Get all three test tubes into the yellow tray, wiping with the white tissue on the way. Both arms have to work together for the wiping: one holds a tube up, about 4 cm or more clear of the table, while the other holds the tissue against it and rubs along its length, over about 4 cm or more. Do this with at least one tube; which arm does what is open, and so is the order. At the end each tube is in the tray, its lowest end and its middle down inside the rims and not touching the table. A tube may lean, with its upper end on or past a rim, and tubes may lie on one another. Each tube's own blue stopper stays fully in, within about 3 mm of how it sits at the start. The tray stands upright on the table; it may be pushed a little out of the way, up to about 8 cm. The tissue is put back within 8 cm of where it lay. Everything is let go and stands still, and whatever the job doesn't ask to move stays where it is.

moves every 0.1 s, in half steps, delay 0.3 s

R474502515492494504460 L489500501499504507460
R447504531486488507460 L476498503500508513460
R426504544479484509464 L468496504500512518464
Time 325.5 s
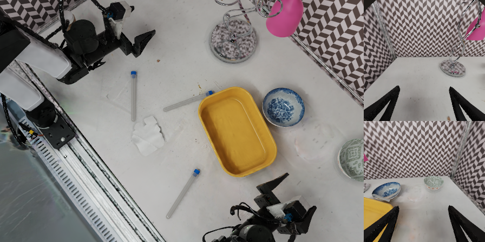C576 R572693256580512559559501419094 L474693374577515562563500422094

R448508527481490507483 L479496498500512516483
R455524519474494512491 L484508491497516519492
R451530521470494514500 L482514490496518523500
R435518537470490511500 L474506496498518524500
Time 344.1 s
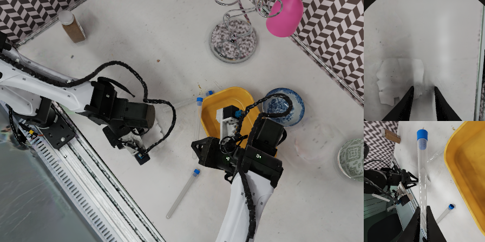C576 R508691284440570538574567493012 L465723292515596478417500444039

L487508502500500506500
L486508504502500507500
L485508503502500507500
L486508504502500507500
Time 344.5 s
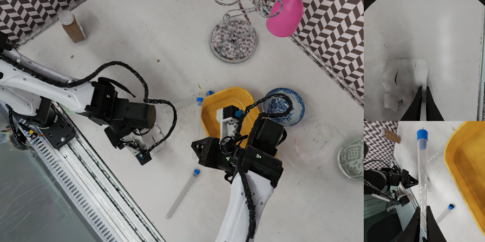C576 R508691284440570538574567493012 L466723292517596477417501444008

L486508504502500507500
L486508504502500507500
L486508504502500507500
L485508503502500507500
L486508504502500507500
L486508504502500507500
L486508504502500507500
L486466504500492503500
L486426504497484500500
L496398507494472492500
L515380510489464482500
L538388527488458480500
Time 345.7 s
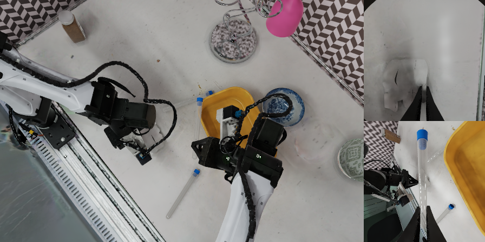C576 R508691284440570538574567493012 L464721292515596478419499442008

L552402544489454482500
L563420556487454484500
L566428556489458482500
L558440546490468484500
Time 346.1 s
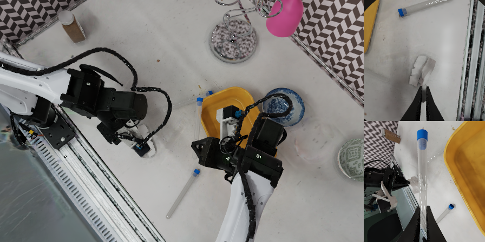C576 R508691284440570538574567493012 L469705294528593477431503428008

L560442543489470482500
L565440544487470481500
L563442540488472480500
L571436540488472477500
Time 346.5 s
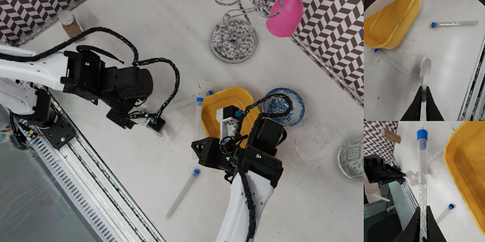C576 R508691284440570538574567493012 L477698303538590481447504416008

L576432543488470477500
L572434542488472477500
L573432546489470475500
L570434544489470475500
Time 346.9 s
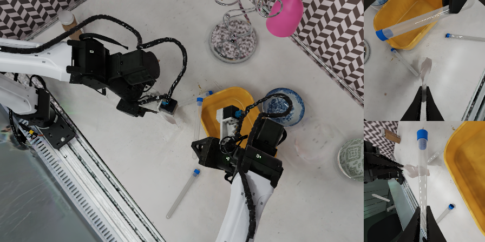C576 R508691284440570538574567493012 L485693309545588483460503408008

L569434543491472477500
L554444532494480479500
L545448530496482480500
L542450531496482480500
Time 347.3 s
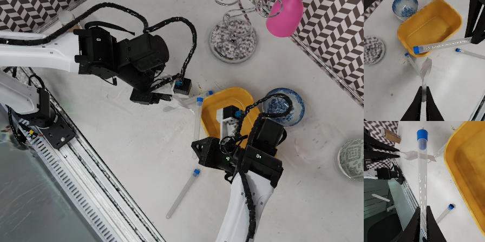C576 R508691284440570538574567493012 L494688316553584487475501403008

L544448532498482480500
L544448532498484480500
L538452530500486482500
L534454528501488483500
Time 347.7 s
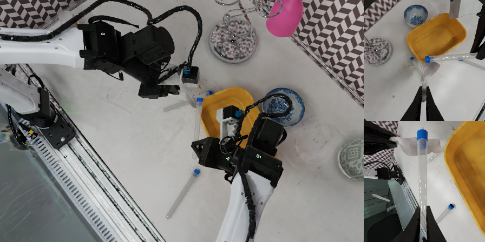C576 R508691284440570538574567493012 L498685318557582489482499402008

L532456527500488484500
L532456527501488483500
L534456528501488483500
L528458526503490484500
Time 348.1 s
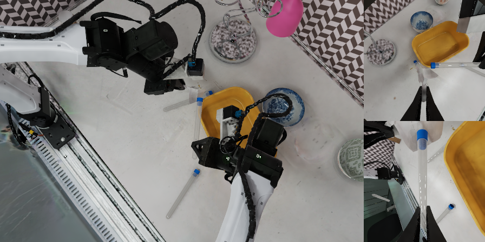C576 R508691284440570538574567493012 L501683320559580491487498401008

L526460522502494486500
L521460518503496487500
L520462517503496487500
L518464516503496487500
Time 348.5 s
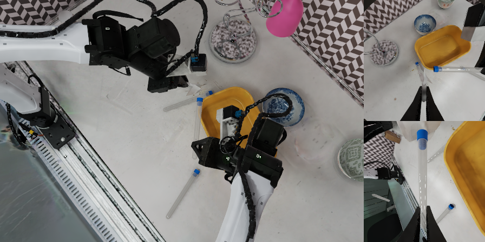C576 R508691284440570538574567493012 L503682322560579492490497400008

L515466516503496487500
L514470514502498488500
L509476511502498491500
L505484504502500494500
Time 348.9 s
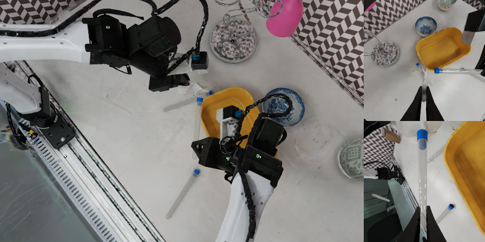C576 R508691284440570538574567493012 L504681322562578493491498400008

L501490498
L500494497
L498494499
L498496499
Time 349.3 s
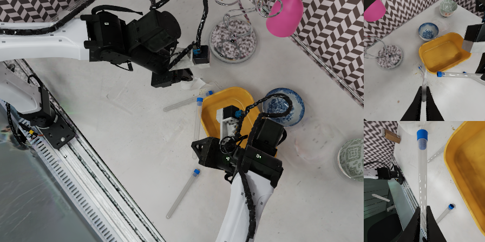C576 R508691284440570538574567493012 L505678324564576494492499400008

L498496499
L498496499
L498496499
hold
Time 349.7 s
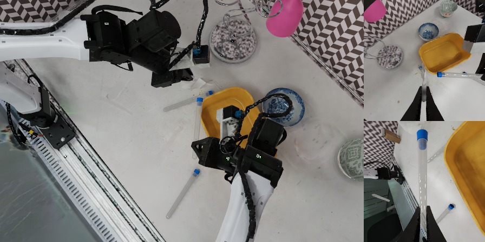C576 R508691284440570538574567493012 L505678324564576494492499400008

hold
hold
hold
hold
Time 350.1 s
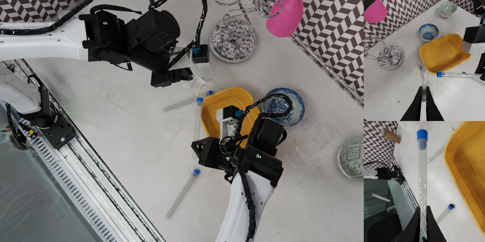C576 R508691284440570538574567493012 L505677324565576494493499400008

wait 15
L497504479
L497506458
L496510439
L494516432
L503530444497494500500
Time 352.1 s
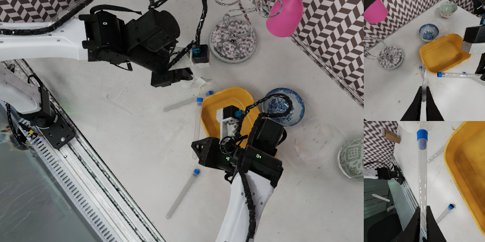C576 R508691284440570538574567493012 L505677322565576495492500400008

L509542455497492500500
L517550465497492500500
L523554467497494500500
L521550457497494503500
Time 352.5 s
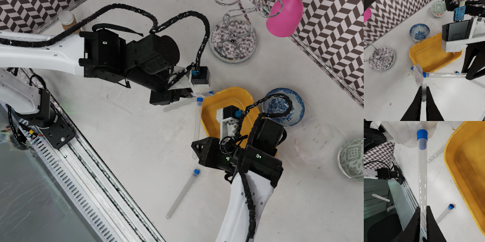C576 R508691284440570538574567493012 L505680311565576493489500401008

L513546445497494503500
L504532440497494503500
L500524448497494503500
L498522462499492504500
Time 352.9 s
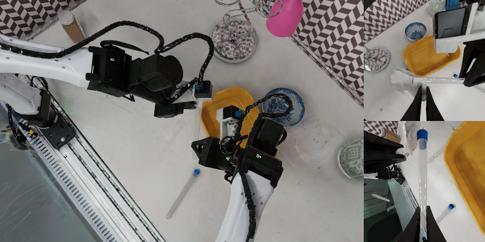C576 R508691284440570538574567493012 L508685305566575493490500401008

L498524480499492507500
L499526483499494507500
L499526483499494507500
L498524477499496507500
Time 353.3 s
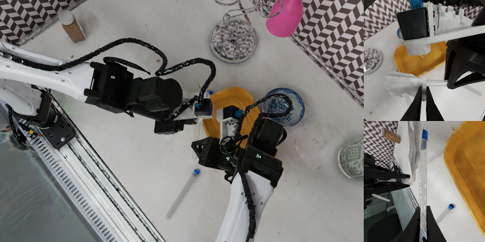C576 R508691284440570538574567493012 L508685297567574493490500401008

L498522477500496506500
L500522479500496506500
L500522482500496506500
L500522482500496506500
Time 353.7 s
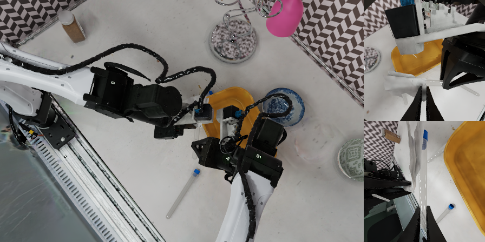C576 R508691284440570538574567493012 L507685294567574493490499400008

L500520487500496506500
L501518493499496504500
L503518497499496504500
L503518497500496506500
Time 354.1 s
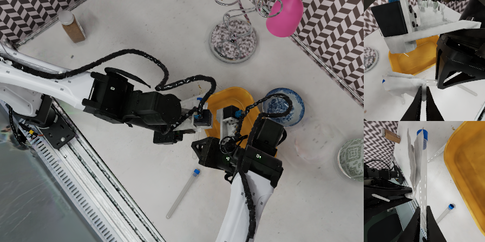C576 R508691284440570538574567493012 L507686292567574494491500400008

L503518497500498506500
L503518497500498506500
L503514497
L500510497
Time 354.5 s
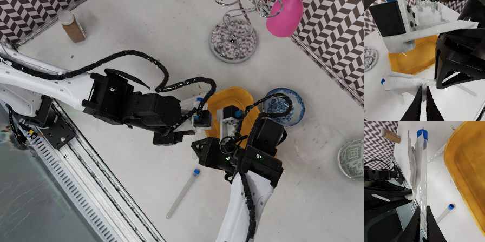C576 R508691284440570538574567493012 L507686292566575494491500400008

L500508497
R499496502 L498506499
R499496502 L498506499
R497496503 L498504499
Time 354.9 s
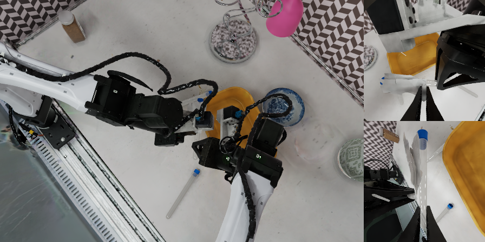C576 R508691284441571538575566492012 L507687292566575495492500400008

R496494502 L497504497
R496494502 L496504499
R499494502 L496504499
R499494502 L496504499
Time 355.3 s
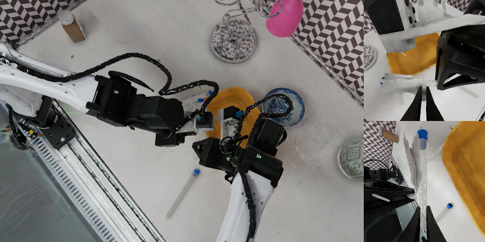C576 R508692284441571537574566492012 L508688292566575495492500400008

R497494503 L496504499
R496494502 L497504500
R497494503 L497504500
R497494503 L497504500
R497494503 L497502500
R497494503
R499496502
R499496502
R499496502
R510496503504494493490 L482478511
R523498504504490485490 L466456521
R535500506505486478490 L455434528
R550506506506482468490 L457440526503512503500
R565520497501480459490 L465452523506526505500
R574534490496480452490 L467474517509538508500
R581542485493480447490 L464490511509546511500
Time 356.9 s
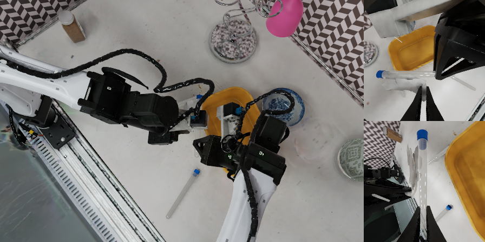C576 R510688286440570539577564502012 L501685293561579494491500400008

R584542482491480443490 L461500506509550511500
R585542483489478441490 L462504505509552508500
R588542483489478441490 L463508503509552508500
R591540483489480441490 L465514501509552508500
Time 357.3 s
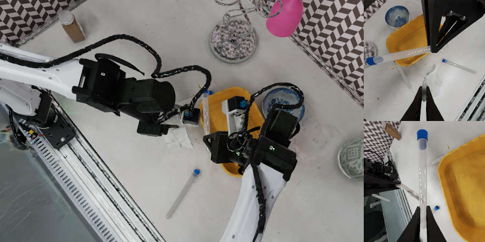C576 R517688288448576538585551514012 L495687296550586488473502404008

R591542480489480441490 L462520502509552511500
R589542481491480440490 L461528503510552513500
R587546484491480440490 L458536503510552516500
R586548489492482438490 L459538502510552516500
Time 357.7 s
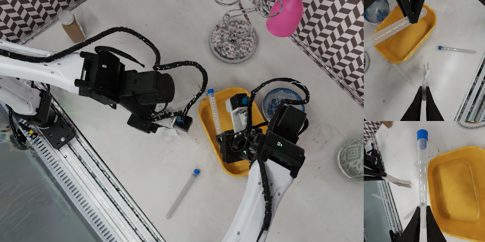C576 R525690288459584536591533526012 L489690297540590482451504413008

R586562489491486445490 L460538500510552516500
R583576486489492454490 L459538499507552516500
R571598481486498464490 L456546497507544514500
R562612482485502471490 L450554494504536511500
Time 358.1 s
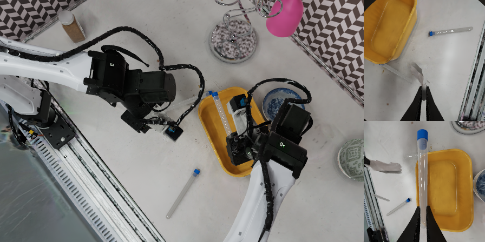C576 R532692289472589536592513538012 L483696297525594479431502428008

R551612483485504474490 L446562486500524506500
R546600486488506477490 L456556481498514499500
R543584487488506477490 L473542477496508492500
R542560488490506478490 L496514480496504486500
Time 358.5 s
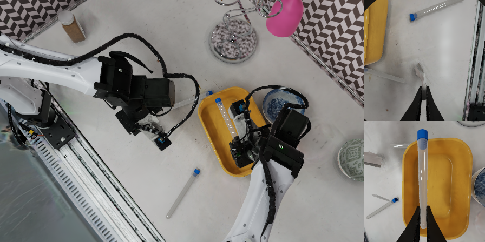C576 R536705288476591534591508541012 L474706297511597480419497441008

R541556485490508478490 L507504485496502483500
R537556481488508480490 L507504485496500483500
R535558477484508481490 L497508485496500486500
R535556477484508481490 L497506485496498489500
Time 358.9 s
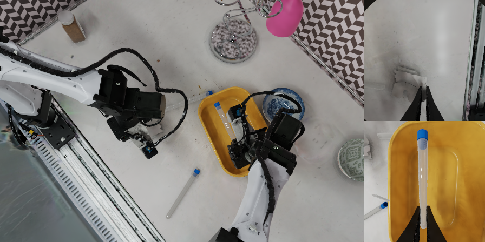C576 R537711290478591536591506542012 L469714295508598479417495445008

R533554476484508481490 L503502487496498489500
R533550473484508481490 L506500490498496487500
R533550473484508481490 L504502493496498489500
R533550473483508483490 L501502493498498490500
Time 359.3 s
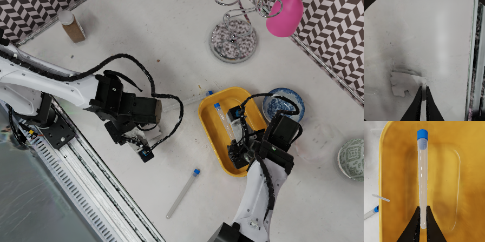C576 R537715290478591536591505542012 L466717293509597479416496445008

R533550473483508483490 L504500493498498490500
R532544472483508483490 L506494492498498490500
R532538472483508483490 L508490496498498490500
R532536472483508483490 L510488498498496490500
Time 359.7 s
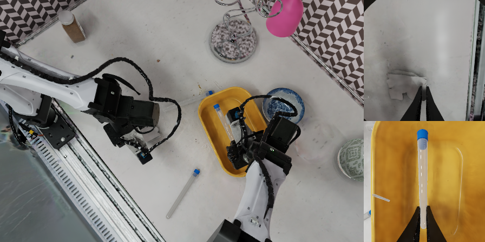C576 R537718290478591536591505542012 L465719292509597479416496445008

R530534471483510483490 L508488499498498490500
R530534471483510483490 L508488499498498490500
R529532472482508484490 L507488501499498492500
R525522479486508486490 L506490500498498493500
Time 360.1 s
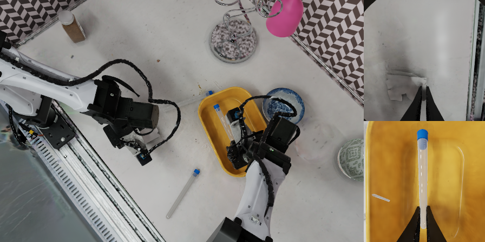C576 R538719290479591536591504542012 L465720292510597478417496445008

R522512487489506488490 L506494500
R515504492495504490490
R510500495497502495490
R504498498
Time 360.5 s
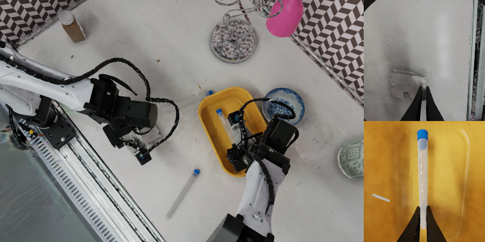C576 R540722287484594531592503540012 L466718291513597478417499444008

hold
hold
hold
hold
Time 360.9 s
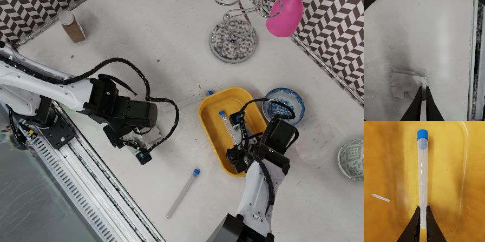C576 R542723286487595530592501539012 L466718291514597478417499444008

hold
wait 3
R500496503
R500496503
R500496503
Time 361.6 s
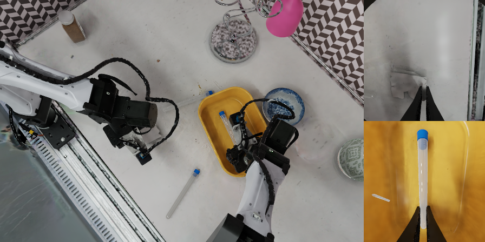C576 R541723286486595529592501539012 L466718291514597478417499444008

R500496503
R499496504
R499496504
R499496504503500500514 L498502499500500500540
R500498503503500500514 L498502499500500500540
R500498503501500498511 L500500500500500500535
L503498500500500500514
R502498504 L503498500500500500507
hold
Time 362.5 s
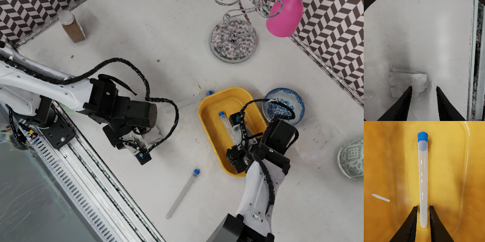C576 R541723286486594530592502539024 L466718291513597478417499444053

hold
hold
R502468501500506500500
R500438500500512500500
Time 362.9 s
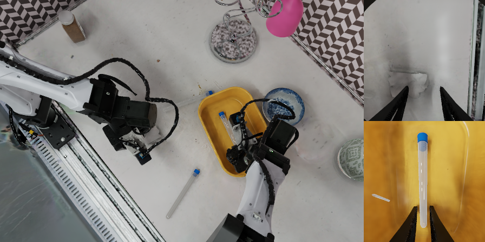C576 R541723286486594530592501539024 L466718291513597478417499444060

R501434498500512500500
R500414497498516499500 L503474500501492498500
R499408492496522499500 L504448501501482498500
R496404486494528500500 L512446508500470497500
